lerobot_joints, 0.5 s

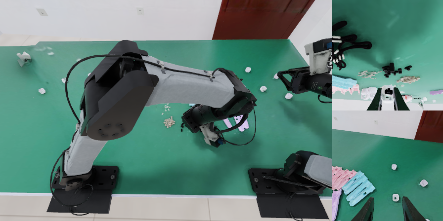R joints -28 65 30 0 -39 -23, 324 -358 147, 85 26 -45, 29 -96 -1, 42. L joints -70 127 99 -73 -24 65, 195 -24 43, 32 30 -90, -67 74 1, 18. Camera -68 43 522, 53 3 -85, 2 -100 -2
{"right_j1.pos": -27.6, "right_j2.pos": 64.8, "right_j3.pos": 29.8, "right_j4.pos": -0.1, "right_j5.pos": -39.0, "right_j6.pos": -23.1, "right_grip.pos": 46, "left_j1.pos": -70.1, "left_j2.pos": 127.0, "left_j3.pos": 99.2, "left_j4.pos": -73.1, "left_j5.pos": -24.3, "left_j6.pos": 65.4, "left_grip.pos": 20}

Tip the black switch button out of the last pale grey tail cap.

{"right_j1.pos": -27.6, "right_j2.pos": 64.8, "right_j3.pos": 29.8, "right_j4.pos": -0.1, "right_j5.pos": -39.0, "right_j6.pos": -23.1, "right_grip.pos": 47, "left_j1.pos": -73.2, "left_j2.pos": 129.9, "left_j3.pos": 98.9, "left_j4.pos": -74.6, "left_j5.pos": -35.2, "left_j6.pos": 64.5, "left_grip.pos": 16}
